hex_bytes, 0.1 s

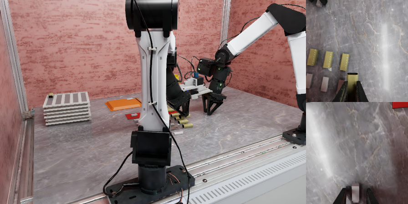R 239 343 884, -25 97 -6, -22 0 98, 31. L 111 287 722, 45 86 24, 43 3 -90, 15. Camera 360, 0 32 95, 100 0 0

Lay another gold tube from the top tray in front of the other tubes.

800800800800800800AA381781A83B7E5805834E70
